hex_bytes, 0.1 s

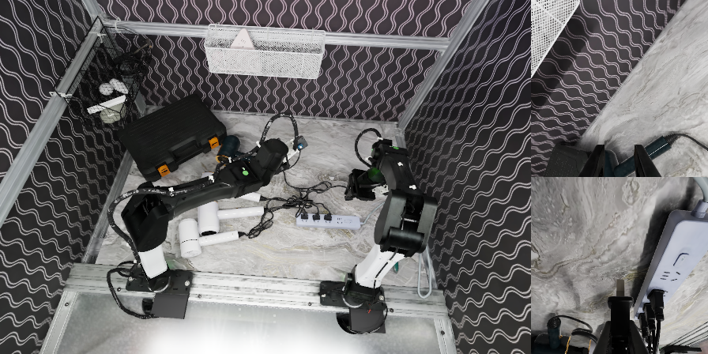R 296 881 455, -33 94 3, 1 3 -100, 13. L 55 734 553, 31 40 86, 57 65 -50, 27. Camera 988, 1 86 51, 100 -1 0

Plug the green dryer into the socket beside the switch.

7F08808157FC7A882DFFF7707B47C87907CB77DB8B
